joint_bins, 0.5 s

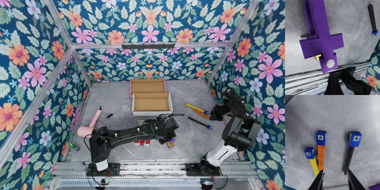R joints -28 102 79 -62 -11 92, 321 -439 88, 13 13 -98, -87 48 -5, 41. L joints -69 101 81 -38 2 -86, 158 -110 133, 15 -49 -86, 25 -83 51, 0. Camera -107 50 910, 61 1 -79, 0 -100 -2

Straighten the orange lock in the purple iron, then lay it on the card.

117 141 141 127 126 151 109 128 128 127 128 127 128 0
